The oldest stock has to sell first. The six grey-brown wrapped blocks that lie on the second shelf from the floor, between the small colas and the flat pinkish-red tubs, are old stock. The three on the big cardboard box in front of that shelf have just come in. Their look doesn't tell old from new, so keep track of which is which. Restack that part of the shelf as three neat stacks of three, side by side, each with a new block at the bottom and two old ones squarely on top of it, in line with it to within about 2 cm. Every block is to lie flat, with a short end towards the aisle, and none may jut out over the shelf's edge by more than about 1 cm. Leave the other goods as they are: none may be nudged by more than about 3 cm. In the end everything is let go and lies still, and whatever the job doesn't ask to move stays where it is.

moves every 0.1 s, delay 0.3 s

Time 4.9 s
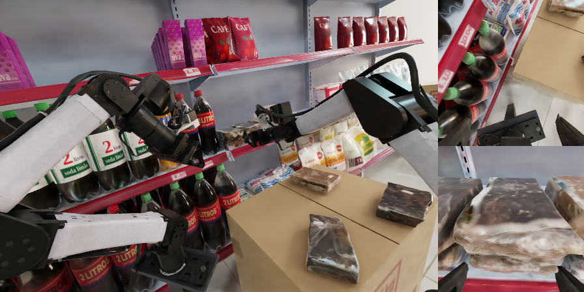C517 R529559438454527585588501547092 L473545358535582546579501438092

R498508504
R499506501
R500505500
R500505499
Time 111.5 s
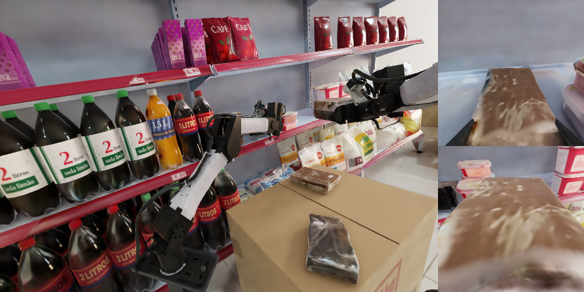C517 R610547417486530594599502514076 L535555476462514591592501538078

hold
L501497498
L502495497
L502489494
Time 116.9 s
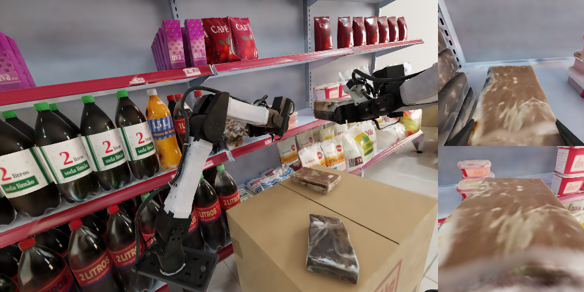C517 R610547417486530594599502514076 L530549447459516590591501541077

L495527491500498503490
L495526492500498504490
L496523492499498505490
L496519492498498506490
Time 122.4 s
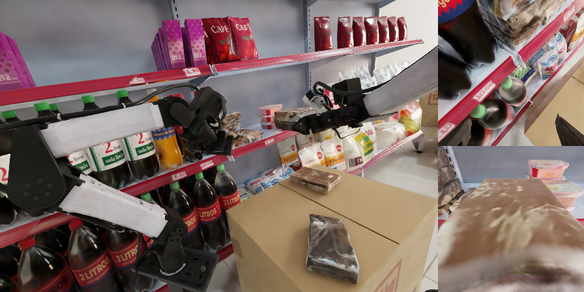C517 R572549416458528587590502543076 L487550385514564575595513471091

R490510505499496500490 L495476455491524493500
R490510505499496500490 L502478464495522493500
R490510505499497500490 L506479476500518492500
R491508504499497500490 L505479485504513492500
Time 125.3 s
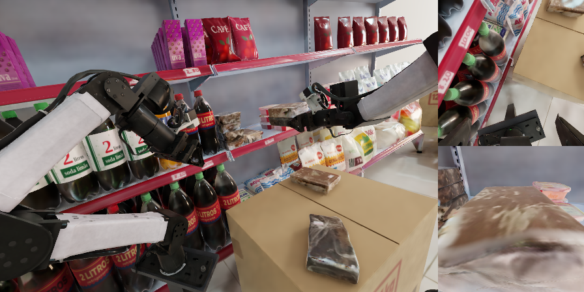C517 R568543420454513588588496547076 L473544358536582545578501438091

R477521544494502502490
R479509544497504501490
R482505543499504501490
R484508542499505501490
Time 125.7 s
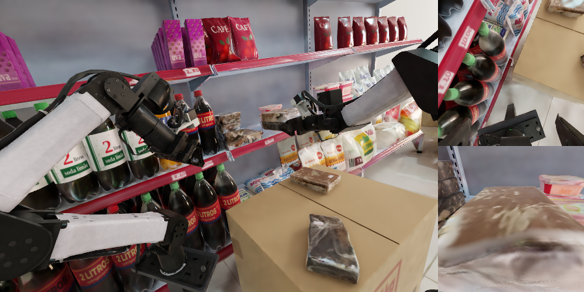C517 R562550430451516586587501550076 L473544358536582545578501438091

R486514538498504501490
R488521535496504501490
R490524530496504501490
R492522526496504501490
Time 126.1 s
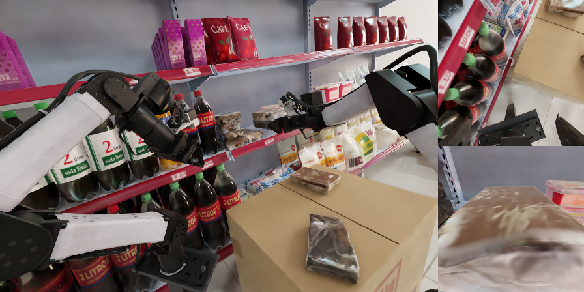C517 R554549444451515586587500550076 L473544358536582545578501438091

R494521519496504500490
R496519514496504500490
R498519508495504499490
R499521505495504499490
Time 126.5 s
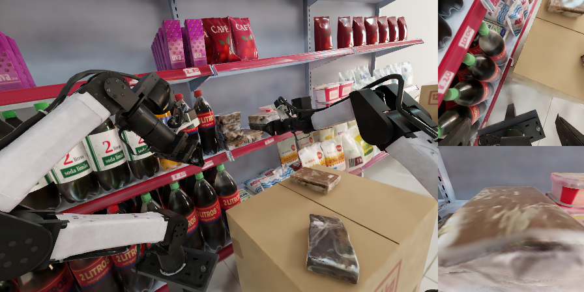C517 R551554454451517586587501550076 L473544358536582545578501438091

R499524503495503499490
R499527503496503498490
R499527502496503498490
R499529502496503499490
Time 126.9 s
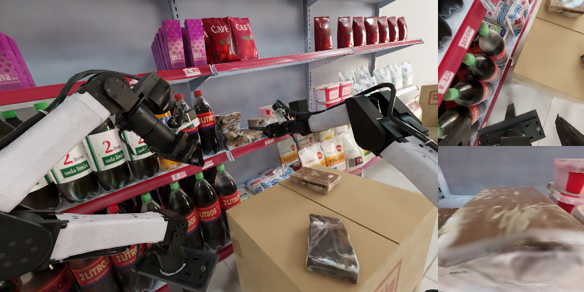C517 R550558455452520586587501549076 L473544358536582545578501438091

R500529502496503499490
R499529502495503499490
R500528501495503498490
R500528501495503498490
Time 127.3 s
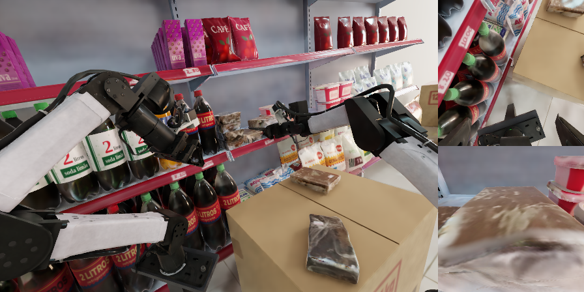C517 R550559456452519586587501548076 L473544358536582545578500438091

R500528501495503498490
R500528501495503499490
R500528500494502499490
R500527500494502499490
R501526499494501499490
R501526499494501499490
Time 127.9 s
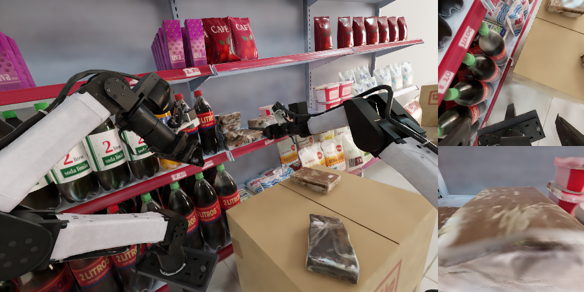C517 R550559456453518586588501548076 L473544358536582545578500438091

R501525499494501499490
R501524499494501499490
R501524499494501498490
R501523499495500498490
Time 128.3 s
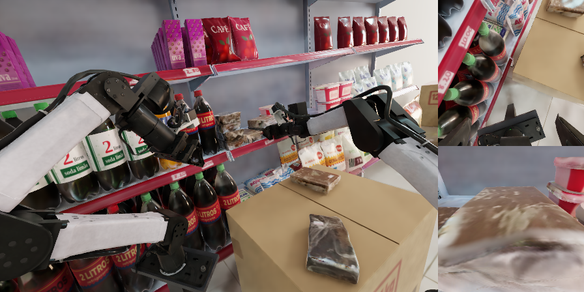C517 R550559456453518587588501547076 L473544358536582545578500438091

R501521499495500498490
R501506501496500498515
R501493502496501499515
R501491503497501499513
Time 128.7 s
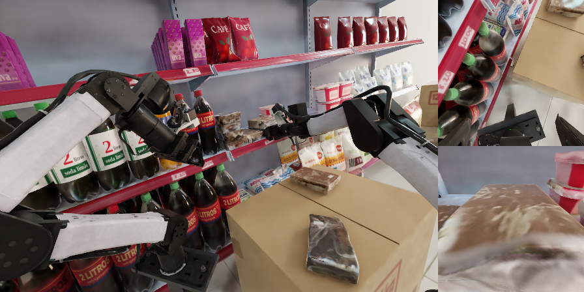C517 R550560456453518586588501547076 L473544358536582545578500438091

R500492503
R503491502
R506491501
R511491498
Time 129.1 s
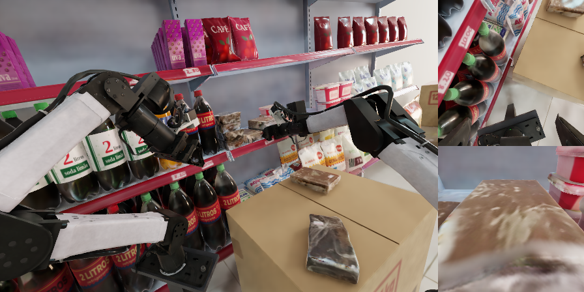C517 R550561456455524586589501546090 L473544358536582545578500438091

R516490494
R516490486
R519490481
R521488475
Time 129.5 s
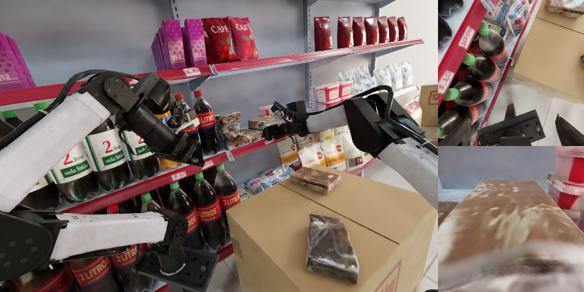C517 R550561456455523586589501546090 L473544358536582545578500438091

R522486469501498502500
R511483459502497502500
R500480452502497502500
R479470455505497503500
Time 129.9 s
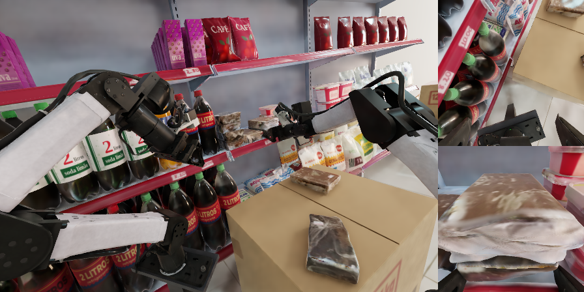C517 R555562448456525587589501545090 L473544358536582545578500438091

R464461462508498504500
R451462470508498505500
R451470475506499505500
R467476484505501505500
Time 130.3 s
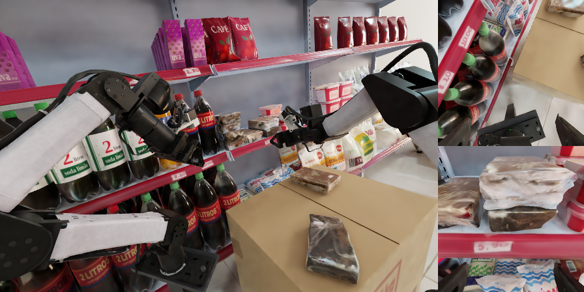C517 R554564436456526586589501545090 L473544358536582545578500438091

R481477489504503505500
R494474495504503505500
R499472497504502505500
R501471498505501505500
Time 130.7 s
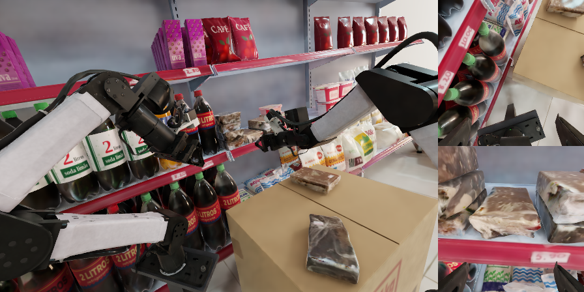C517 R537562428453522585588499548090 L473544358536582545578500438091

R501471497505500505500
R500471497504499505500
R499472497504499505500
R499472497504499505500
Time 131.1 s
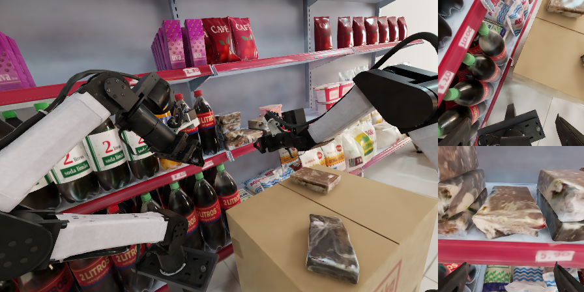C517 R536562428456522587589499546090 L473544358536582545578500438091

R499472497504499505500
R499475497504499504500
R499484498502499503500
R499494499
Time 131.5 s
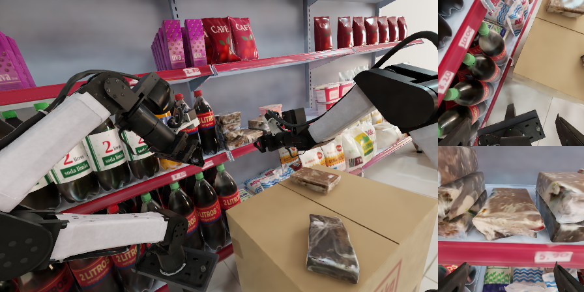C517 R536560428456521587589499545090 L473544358536582545578500438091

hold
hold
R499502500
hold
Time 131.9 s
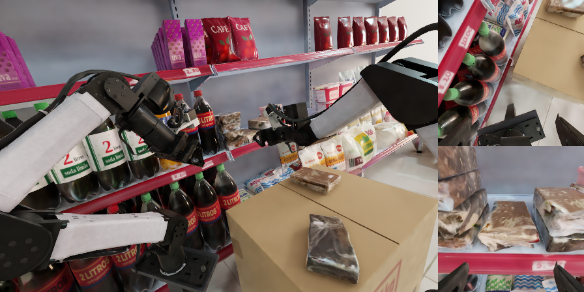C517 R537555427456517588589501545090 L473544358536582545578500438091

hold
hold
hold
hold
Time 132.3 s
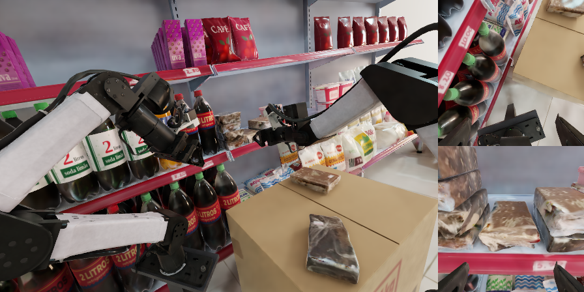C517 R536555427455517588589501545090 L473544358536582545578500438091

R498502505501500500500
R496503509502500501500
R491504518503500501500
R486508525504500502500
R484515528
R484518526
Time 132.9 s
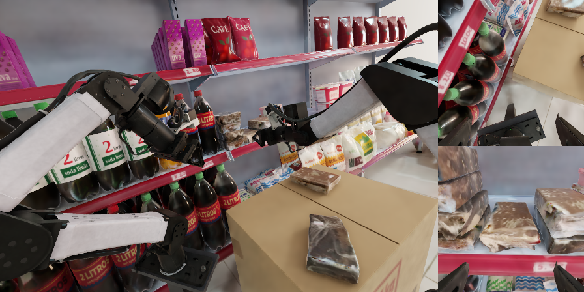C517 R536554428455516588589501546090 L473544358536582545578500438091

R485515525
R487513524
R488514523
R488517522
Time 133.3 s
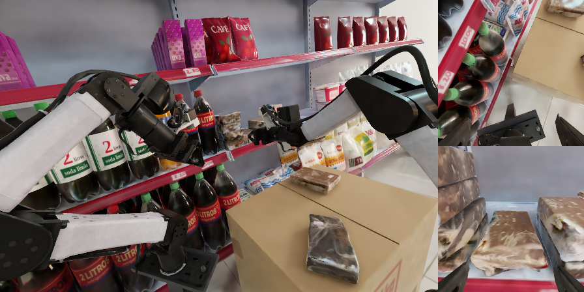C517 R532554435454512588589501547090 L473544358536582545578500438091

R490519517
R492518514
R495516510
R497515507
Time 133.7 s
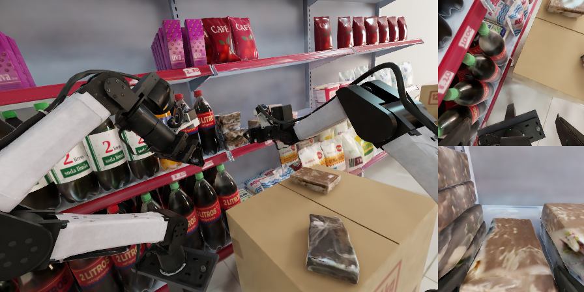C517 R528554442453511588588501547090 L473544358536582545578500438091

R499516506
R499516506
R499516505
R499516505
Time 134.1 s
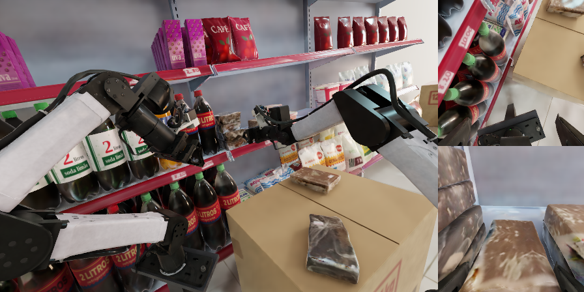C517 R527554443453511587588501548090 L473544358536582545578500438091

R499516504
R499510503
R500503502
R501497501
R501496500
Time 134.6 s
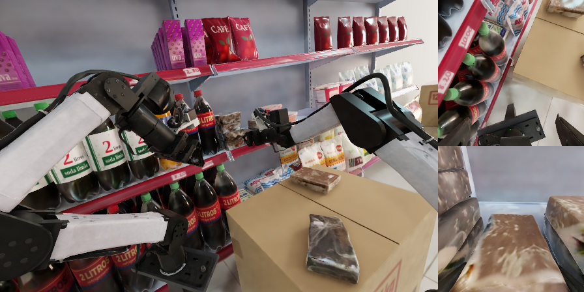C517 R526559444454513588589501547090 L473544358536582545578500438091

hold
hold
R500499500501500500460
R500499500501500500460
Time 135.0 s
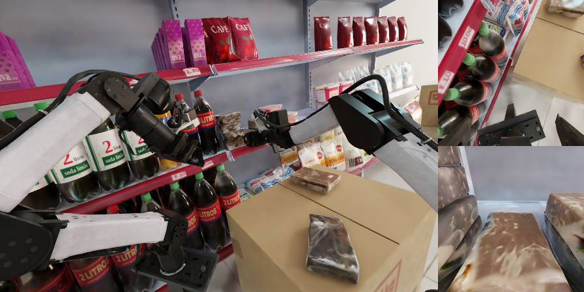C517 R526559444454513588589501546090 L473544358536582545578500438091

R500499500501500500460
R500499500501500500460
R500499500501500500460
R500495500
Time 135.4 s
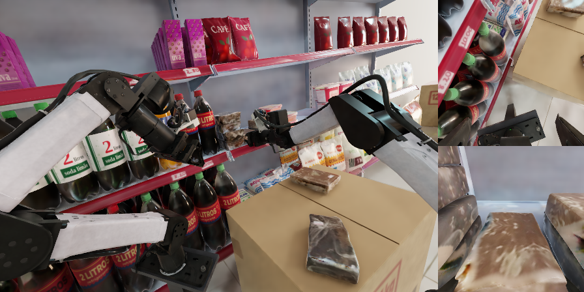C517 R526559445454513588589501546077 L473544358536582545578500438091

R500490500
R504477498
R508464497
R515447490
R521431483
R521417476505499502490
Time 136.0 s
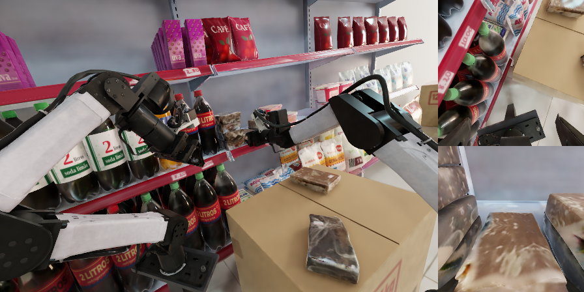C517 R526558445454514588589501546077 L473544358536582545578500438091

R522404471508499503490
R517401472511499504490
R511400473514498505490
R508414479514498505490
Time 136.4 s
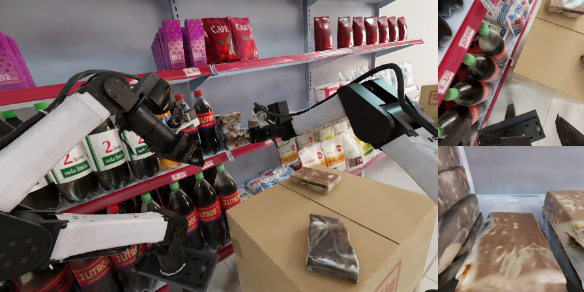C517 R529556441455524586589502545077 L473544358536582545578500438091

R507433483511498504490
R506447486509498503490
R505452487508498503490
R505450488509498504490
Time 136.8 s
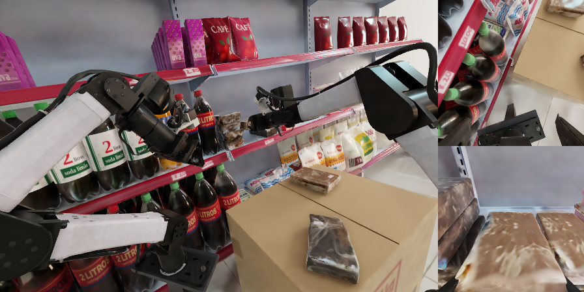C517 R531541437455520587589502545077 L473544358536582545578500438091

R505449488509498504490
R505450488509498503490
R506453489509499503490
R506463492507500503490
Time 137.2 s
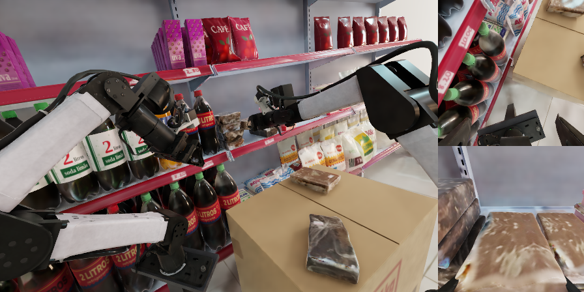C517 R531542437455521587589502546077 L473544358536582545578500438091

R505480497504500501490
R502499501
R500511504
R498513504
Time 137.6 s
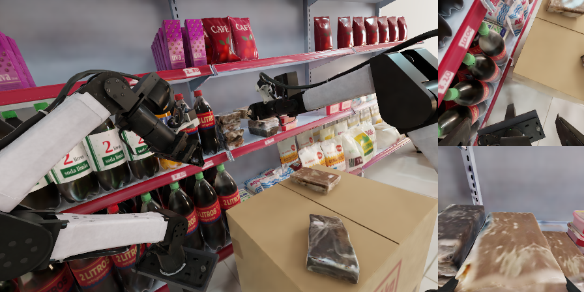C517 R532528434453512587588501547077 L473544358536582545578500438091

R498512504
R498512504
R498511504
R498510504
R498510504
